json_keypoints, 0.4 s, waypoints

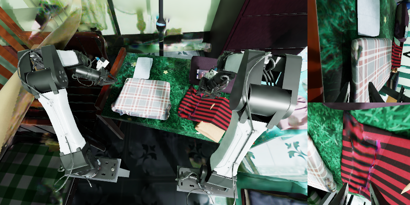R 377 -217 80, 5 34 -94, -24 -91 -34, 35. L 438 248 73, 20 -72 -66, -5 -68 73, 32. Camera -17 -60 686, 48 10 -87, 11 -99 -5
{"right": {"points": [371.2, -257.6, 192.8, 383.5, -191.7, 89.5, 370.2, -241.7, 70.8]}, "left": {"points": [413.8, 334.6, 152.2, 436.8, 230.1, 92.1, 439.6, 265.2, 54.3]}}

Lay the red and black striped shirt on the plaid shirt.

{"right": {"points": [346.2, -373.7, 204.4, 354.8, -327.1, 90.3, 342.7, -383.6, 81.3]}, "left": {"points": [390.2, 247.1, 207.0, 407.7, 149.5, 134.2, 411.2, 190.9, 99.6]}}
